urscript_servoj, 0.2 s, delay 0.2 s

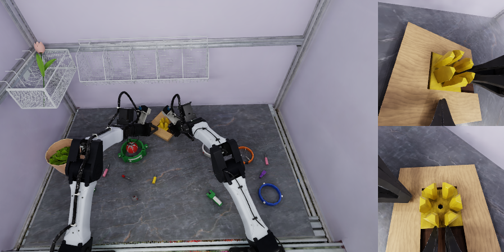R joints 24 152 130 -21 -21 -20, 588 24 29, 47 59 -65, 79 -62 1, 11. L joints -11 140 103 -7 36 -6, 575 98 30, 46 -68 -57, -46 -73 50, 0. Camera -106 -60 888, 63 -1 -78, -2 -100 -1
servoj([0.4256, 2.6598, 2.2629, -0.3671, -0.3588, -0.3477]) # right
rq_move(226) # right
servoj([-0.1877, 2.4481, 1.7964, -0.1282, 0.6221, -0.1125]) # left
rq_move(255) # left

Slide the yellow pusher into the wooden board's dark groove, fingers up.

servoj([0.4333, 2.6963, 2.3351, -0.4199, -0.3294, -0.3224]) # right
rq_move(228) # right
servoj([-0.1872, 2.4588, 1.7828, -0.0965, 0.6166, -0.1100]) # left
